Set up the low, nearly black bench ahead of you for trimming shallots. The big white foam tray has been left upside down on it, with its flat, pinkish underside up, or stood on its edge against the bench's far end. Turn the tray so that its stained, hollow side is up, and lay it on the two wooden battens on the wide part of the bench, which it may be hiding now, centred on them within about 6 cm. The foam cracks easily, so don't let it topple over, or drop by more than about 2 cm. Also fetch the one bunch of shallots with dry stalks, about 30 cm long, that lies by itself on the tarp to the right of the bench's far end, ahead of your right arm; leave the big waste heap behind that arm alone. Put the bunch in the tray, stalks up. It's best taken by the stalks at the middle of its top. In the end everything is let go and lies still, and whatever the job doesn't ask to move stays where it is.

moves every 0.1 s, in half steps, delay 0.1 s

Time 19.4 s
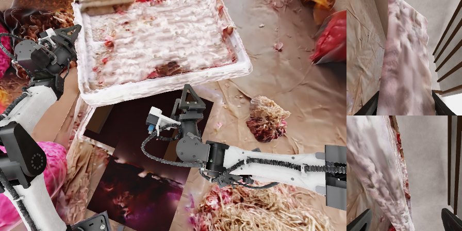C575 R514618302492506600521403508094 L425632364547509588502400509064

R555494534492516510500 L486474486507472525490
R552496530489514511500 L487472479505476526490
R558498533488512513500 L489478469501480529490
R575492539489516517500 L493482458498480532490
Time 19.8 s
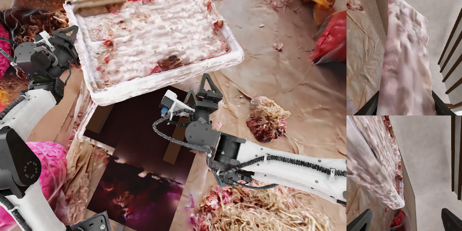C575 R525615309504509599530405508094 L422631361534513593509401511064

R555494529492512514500 L501480466501486529490
R553502524492510514500 L489472469505496526490
R559508524489510515500 L474466468507504520490
R578504530490514520500 L460462462505508519490
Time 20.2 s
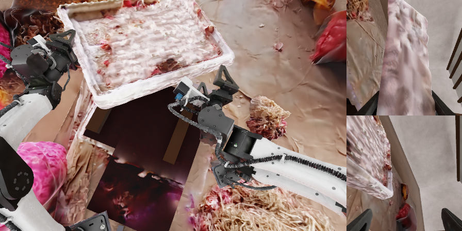C575 R536614314512513598539408508094 L420630357527519594517403515064

R559502520492510518500 L467464465507510516490
R554510516491508518500 L465464468506518511490
R559516515490510520500 L472472469508526508490
R577516519490514524500 L481478468505536504490
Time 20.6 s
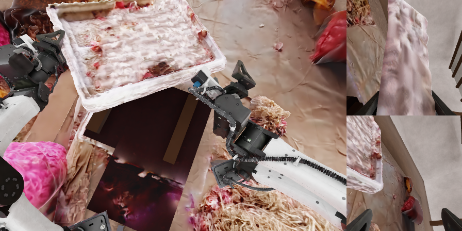C575 R548614318519518597548412507094 L412628353527520594519403515064

R557512513492510518500 L498478473507534505490
R552520511492510520500 L514484477507538505490
R554530510489510521500 L522498479506542502490
R572534510487516525500 L521516476504546502490
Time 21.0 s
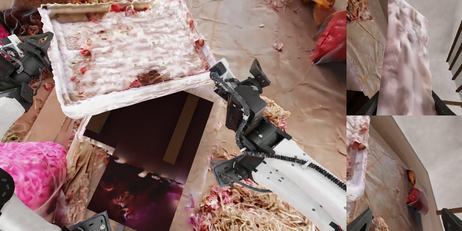C575 R560615321526523594557418504094 L406625350537518591519403512064

R575540507489518528500 L532544474499550497490
R569548505489518528500 L531578472492550494490
R563552504489516528500 L529608473485546494490
R559564503487518527500 L533630473482546492490
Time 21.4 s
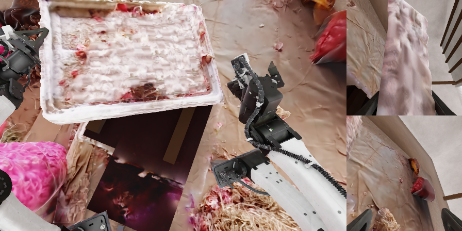C575 R574619322536531588567426499094 L408619348554512583520402501064

R560576501484518528500 L536636470482546492490
R555582499482516527500 L539630468480544490490
R556584495482518527500 L544630462481544488490
R554582494482520527500 L546634456478546485490
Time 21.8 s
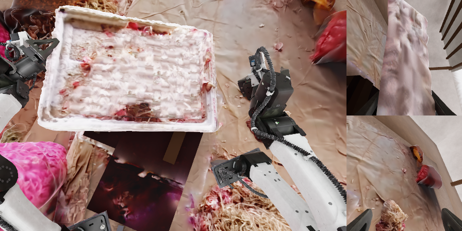C575 R585627323542540581575435493094 L412628346568511572518402498064

R550578495485518526500 L544632456478544485490
R551580493484520528500 L545632454478542485490
R551578491486522529500 L547630450478540485490
R547572491489520528500 L544624451476536484490
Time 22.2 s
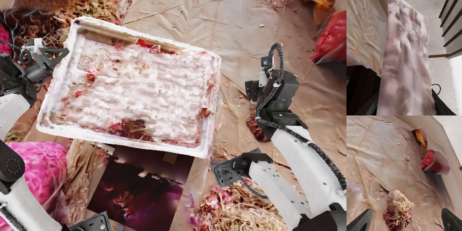C575 R595637322547552572582444488094 L416637343580509560515401495064

R547568491491522527500 L537610457475530483490
R550564495493522527500 L528596464474522485490
R546558498496522526500 L522586468473516487490
R549554501498522525500 L520582472473512487490
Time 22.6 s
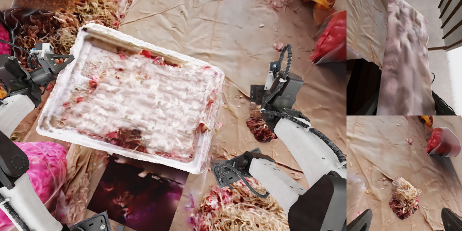C575 R604649319548565559586453481094 L418641341585507553513401493064

R552546506500524526500 L520584473472512489490
R549536512502522522500 L520586473470512488490
R552540511502524522500 L518582473470510488490
R553546509501524524500 L516568476470508488490
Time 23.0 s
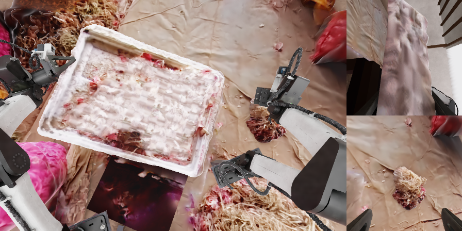C575 R613659317547574549588463471094 L418644340586507551513401491064

R550546505500524522500 L512544481474504489490
R552550504499524523500 L511524485480502492490
R552552504499524523500 L509518489482502492490
R553552502497524523500 L508514490485502494490
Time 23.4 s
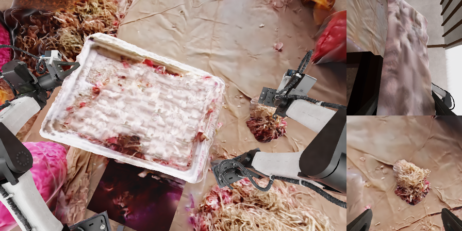C575 R622668316543582538587473459094 L419650338587508549510401498064

R552558500496524524500 L507506494489502495490
R551562497496524524500 L504502495493502497490
R549566492494524526500 L503500497
R545572486493524527500 L501496498
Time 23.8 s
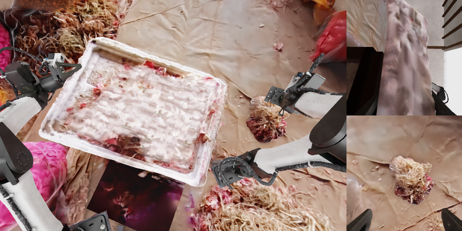C575 R631675317540586532584480449094 L420652338587509548508400503064

R544576483492524529500 L500494500
R541580480490526530500 L500494500
R539586475489526532500 L500494500
R534586471489524532500 L500494500
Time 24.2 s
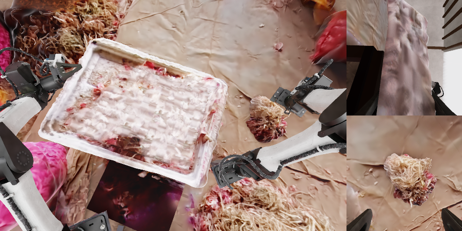C575 R642684316535590526578488438094 L420652337587509548508400505064

R526582469489522532500 L500494500
R515570469490518528500 L500494500
R505562472491516527500 L499494502
R496558472490512524500 L499494502
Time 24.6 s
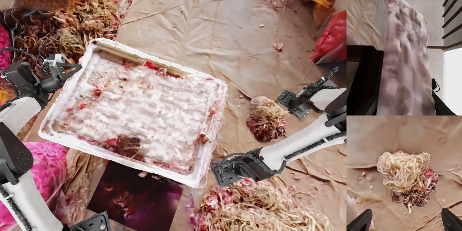C575 R650693315529593521571494430094 L420652337588509547508400504064

R494556474491512522500 L499494502
R490552472492510520500 L499494502
R488546471492508520500 L499494502
R489544474492508518500 L499496502
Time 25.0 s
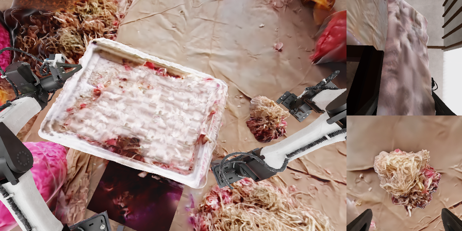C575 R653697314525595519567497426094 L420652337588509547508400504064

R489542474492508518500 L499496502
R487544475491508518500 L499496502
R485544472491506518500 L499496502
R483540473491504516500 L499496502
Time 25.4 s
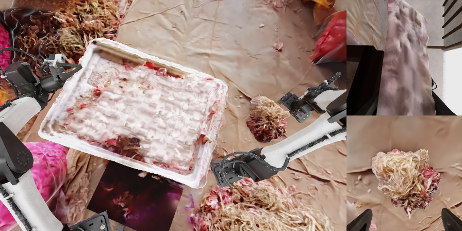C575 R655699313524595518565498424094 L420652337588509547508400504064

R478536474491504516500 L499496502
R476532475492502514500 L499496502
R477530477492502514500 L499496502
R477530477492502514500 L499496502
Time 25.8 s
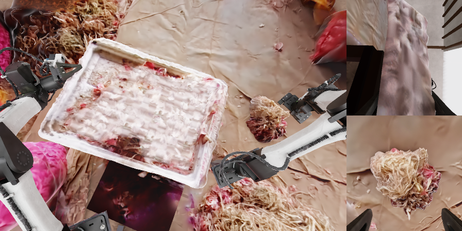C575 R656700313523596517564498423094 L420652337588509547508400504064

R476530479492502514500 L499496502
R478526480493502512500
R485516485496500509500 L499496502
R494506493
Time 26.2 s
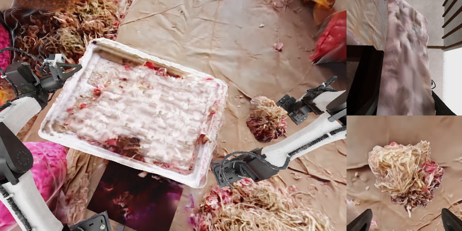C575 R653703311519597514564499423094 L420652337588509547508400504064

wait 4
L500506500
L500514500
R504514506 L500526500
R509530510 L500538500
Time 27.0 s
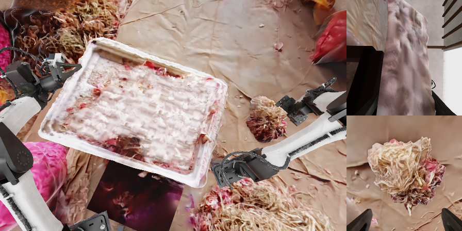C575 R653704310517597514563500423094 L420651337588508547508400504064

R515554515 L500552500
R519568517 L500564500
R524572521 L501572498
R525568523505500493500 L502572496
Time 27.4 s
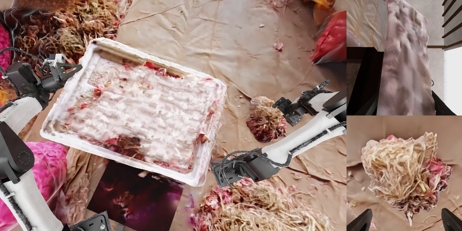C575 R654714311514598512563500423094 L420654338588508548508400502064

R524558521506500492500 L502556496
R520548519506500492500 L501540498
R517528516506500492500 L501532498
R515524515506500492500 L501530498
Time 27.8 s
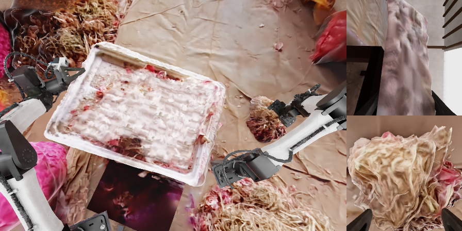C575 R655725312514598511563500423094 L420658338588508547508400503064

R515522515506500492500 L499532497
R514526514506500492500 L502532496
R511522511505500493500 L502530496
R511518511505500493500 L502522496
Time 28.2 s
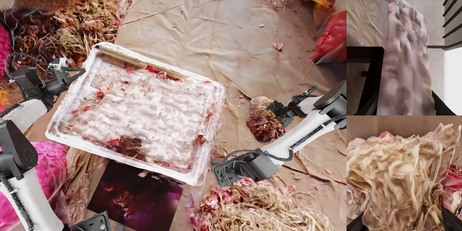C575 R656729312514598512563500423094 L420660338588508547508400503064

R511516511505500493500 L501512498
R511516511505500493500 L500506500
R511516511503500493500 L500504500
R509516510503500493500 L500504500
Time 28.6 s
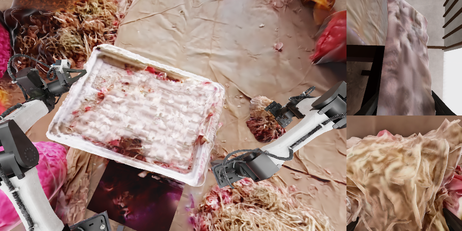C575 R656732312514598512563500423094 L420661337588508547507400504064

R509510510505500493500 L500504500502498501514
R511504509503500493500 L500504500502498501505
R510500508503500493500 L500504500
R509500510502500494500 L497506501508498506500
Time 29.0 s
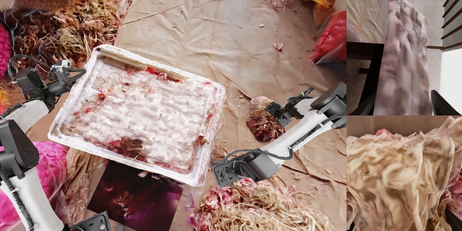C575 R656733312515598512563500423094 L421661337588507546504400508071

R510500508502500494500 L497506503510496506500
R510500508502500494500 L496504505512496507500
R508500508502500494500 L498504506510496506500
R508500506 L495502507508496506508
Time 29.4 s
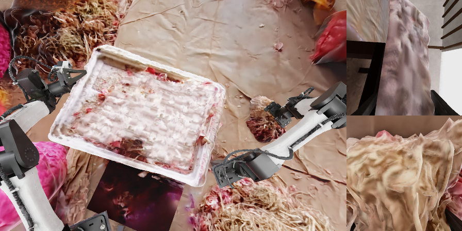C575 R656733313515598513563500423094 L421662336588507546504400507069

R506500502 L495500507507496505508
L497498507507496505500
L498500506
L496502505
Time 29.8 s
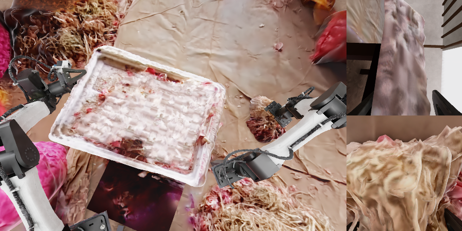C575 R657733314517598514563500423094 L421662336588507546506400504076

L496502505
R499500497500500500460 L496502505499496502512
R498500499500500500460 L498502504497498501512
R497502497500500500460 L499502502496498500506
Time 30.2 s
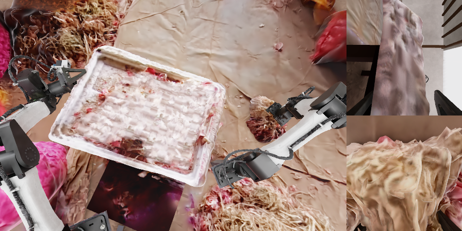C575 R657733314517597515564501423064 L421662337588507547507400502085

R499502491496502500460
R499502493496500498460 L500500500494500498500
R496502498498498499470
R493502501496498498476
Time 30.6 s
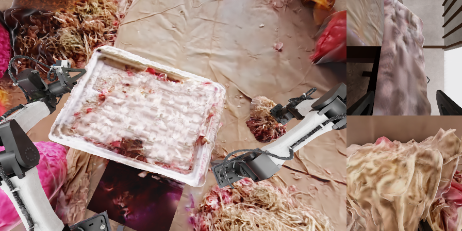C575 R658733313517597516562502422025 L420662337587508548508400502088

R491502501496498498476
R493502501496498498477
R493502501 L500496500
R493502501 L499494502
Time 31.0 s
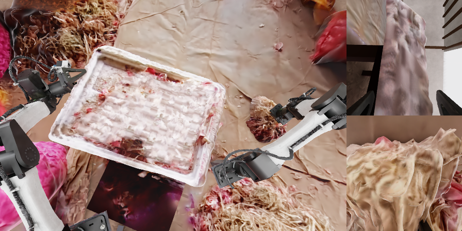C575 R658733313517597515562501422024 L420663337588508548507400504088

R493502501 L499494502
R493502501 L499494502
R493502501 L499494502
R493502501 L499494502
R493502501
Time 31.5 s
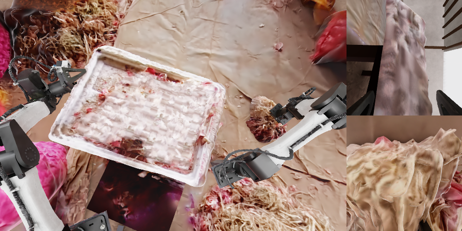C575 R658733313517597515563500422024 L420662337588508548507400504088

R493502501
R493502501
R493502501
R493502501
R493502501
R493502501
R493502501
R488482502 L487500499500496500507
R486462503499496502490 L473500502500492500507
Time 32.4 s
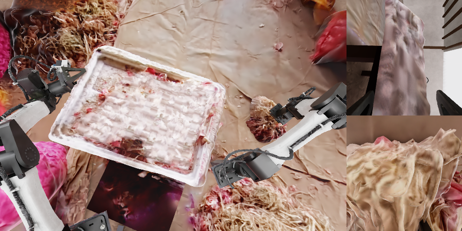C575 R658733313518597514563500422024 L420662337588508548507400504089

R476434505 L460500503502488501500
R471408507501494503490 L450500505504486502500
R470390509501492503490 L440500508505482504500
R489366521505494498490 L439502507505482504500
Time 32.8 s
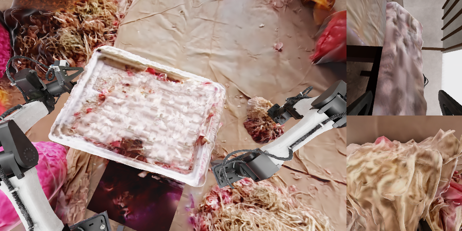C575 R651731311515598511565499424024 L418661337587508549505400506093

R513348536512496492490 L442504509505482504500
R519340543513496488490 L449504509505482504500
R520368536513496490490 L461506510505484504500
R504378528509496493490 L472508510505486504500
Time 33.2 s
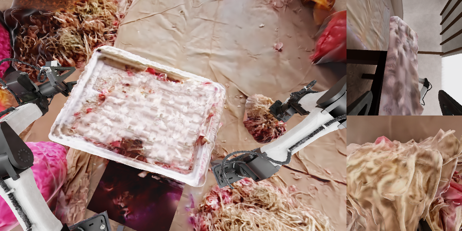C575 R648717313514598512567499426024 L411661338584507554505400506093

R489384517505496498490 L479510509505490504500
R479372513504494500490 L482512506503490503500
R489384515508496497490 L485514505503492503500
R493376521509496495490 L485514505503492503500
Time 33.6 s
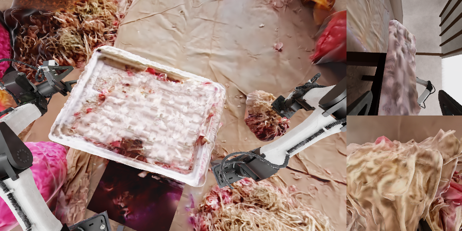C575 R644707314513599511570499429024 L410660338583507556505400505094

R492374520511496494490 L486514503501492503500
R480366518509494495490 L488516502499494502500
R485384515508496497490 L494516500
R483384515508496497490 L499516497
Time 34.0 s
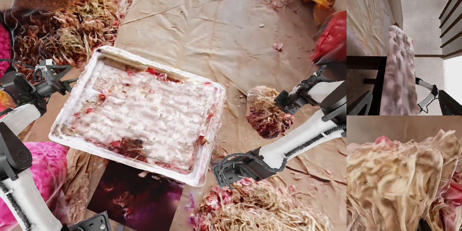C575 R640695317513598513573499431024 L408660339581507558507400503094

R479384513508496497490 L503512497
R473370513508494497490 L503506497
R479384513508496497490 L503502497
R478382512510494496490 L503502497
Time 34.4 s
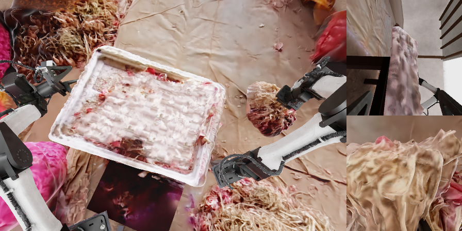C575 R635685318512598513576499435024 L407661339580508559507400504094

R474384511508494497490 L503502497
R467372512508492497490 L503502497
R476382516510494496490
R475378518511494494490
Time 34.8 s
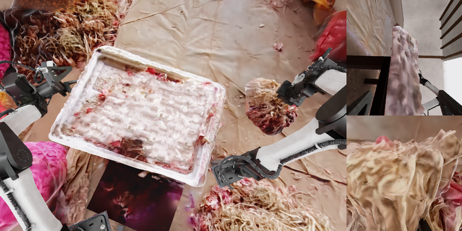C575 R629676319510599512579499439024 L407662339580508559507400504094

R476374522513494495490
R469362524513492495490
R478376521514494493490
R471378518513492495490
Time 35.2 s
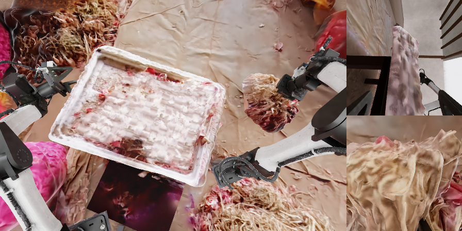C575 R623666322509599513583499444024 L407662339580508559507400504094

R465380516513492495490
R454372518512488496490
R463382515513492495490
R462382514515490495490
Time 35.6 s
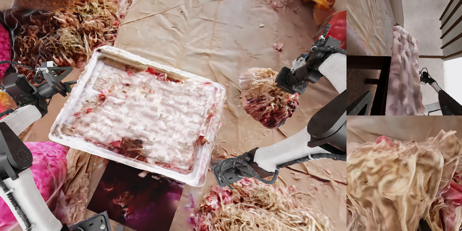C575 R615656325508599514587499452024 L407662339580508559507400504094

R456386512513490495490
R444380516513486495490
R454390511515488495490
R452392511514488497490
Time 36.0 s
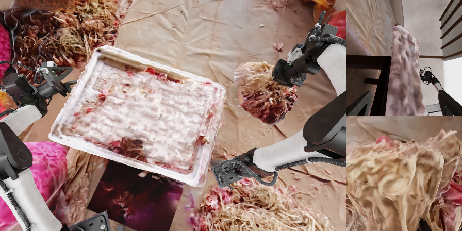C575 R608650328507599514591499459024 L407662339580508559507400504094

R449396509514486497490
R436392513514484497490
R447402508516486498490
R444404505516486498490
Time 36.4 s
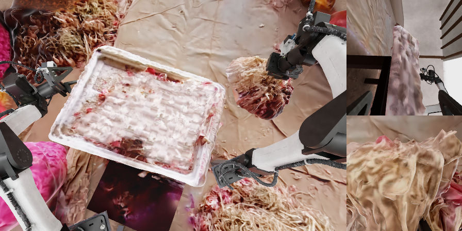C575 R598644331506599515595499468024 L407662339580508559507400505094

R441404502516486498490
R430402506515482500490
R444408505517486501490
R442412504517486501490
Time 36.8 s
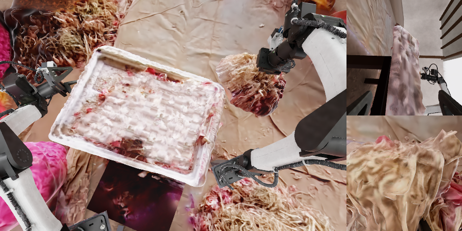C575 R587639333504599514598499480024 L407662339580508559507400505094

R437418500517484501490
R426416502516480502490
R439418501516484502490
R440422499518486503490
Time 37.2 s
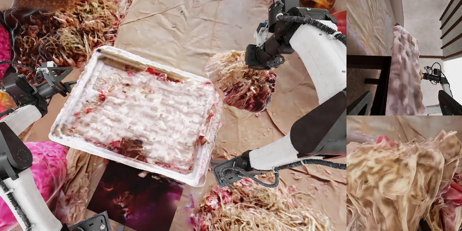C575 R576636335503599515600499492024 L407662339580508559507400505094

R437428496516484504490
R426430495516482504490
R439430496516484504490
R439434496516486504490
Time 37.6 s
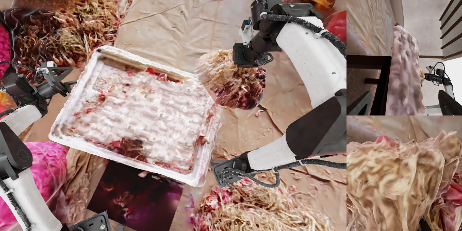C575 R564634335501599516600499504024 L407662339580508559507400505094

R437440496513484505490
R427442494513482505490
R441446495511486505490
R440452493511486505490
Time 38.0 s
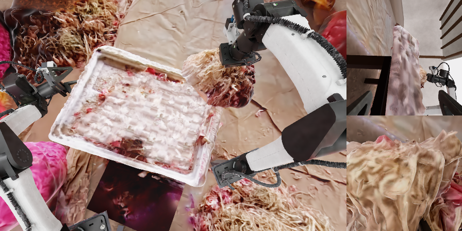C575 R552632334498598518599499516024 L407662339580508559507400505094

R439458490509486504490
R429460488507482505490
R442460493507486505490
R441460491508486506490
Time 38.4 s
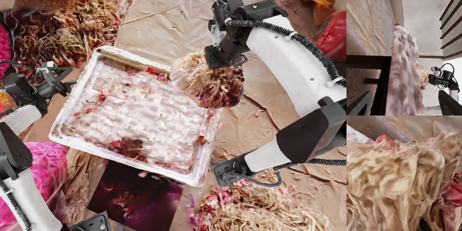C575 R540632332496598518596499527024 L408662339580508559507400505094

R441460486508486506490
R429460484508482506490
R442460489508486508490
R443460487508486508490
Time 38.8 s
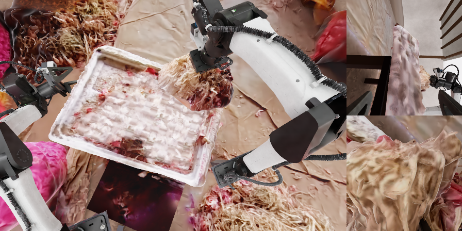C575 R529632329494598517593499538024 L408662339580508559507400504094

R442462483508486508490
R429462477508484508490
R440462482508486508490
R441462480508486508490
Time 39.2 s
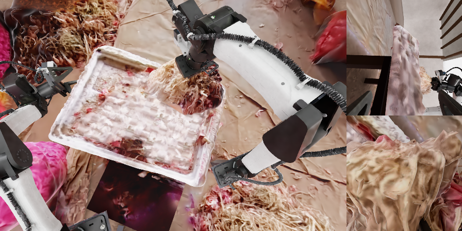C575 R518633325493598516588499548024 L408662339581508559507400504094

R442462478508486508490
R433464474507484509490
R447462480507488509490
R445464475507488509490
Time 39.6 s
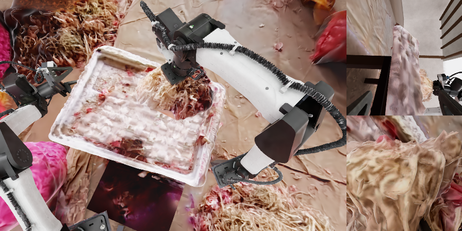C575 R507634320491599515582499557024 L408662339581508559507400504094

R442466472507488509490
R433468468508484512490
R445466477508488512490
R443468476508488512490
